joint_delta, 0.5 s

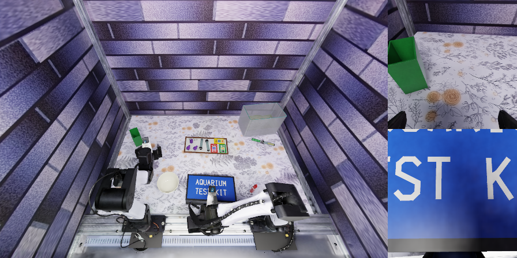R joints 95 102 63 -56 31 100, 61 -17 50, 52 -4 -85, -6 -100 1, 32. L joints -1 86 20 45 -11 -2, 380 330 101, 92 17 -34, 17 -98 -4, 94. Camera -143 68 886, 65 0 -76, 0 -100 0

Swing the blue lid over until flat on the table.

R420420611363442405496
